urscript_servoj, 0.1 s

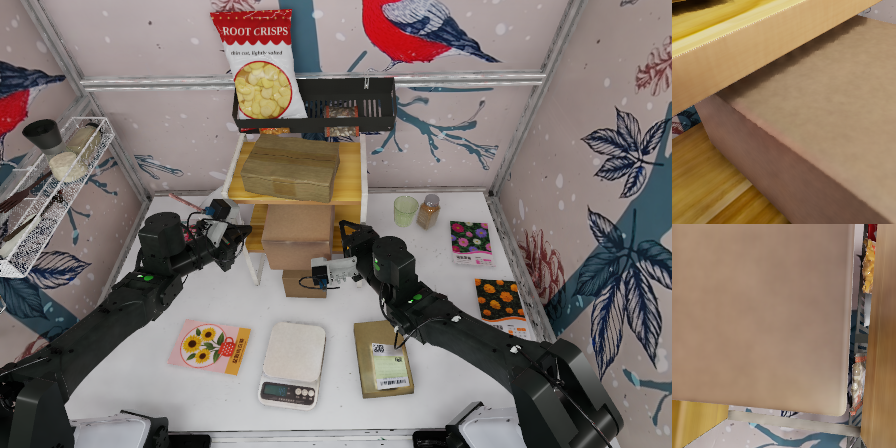R joints 35 76 43 23 5 -89, 365 -74 262, 86 48 -18, 15 10 98, 50. L joints -12 74 48 8 29 16, 380 139 265, 71 -65 -27, -69 -71 -12, 0. Camera -128 -56 876, 65 0 -76, -1 -100 -1
servoj([0.6047, 1.3264, 0.7436, 0.4050, 0.0904, -1.5615]) # right
rq_move(115) # right
servoj([-0.2109, 1.2920, 0.8455, 0.1427, 0.5078, 0.2752]) # left
rq_move(255) # left

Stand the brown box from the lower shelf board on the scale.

servoj([0.5987, 1.4764, 0.6854, 0.7091, 0.1011, -1.5013]) # right
rq_move(112) # right
servoj([-0.2489, 1.4007, 0.8043, 0.3286, 0.4707, 0.3347]) # left
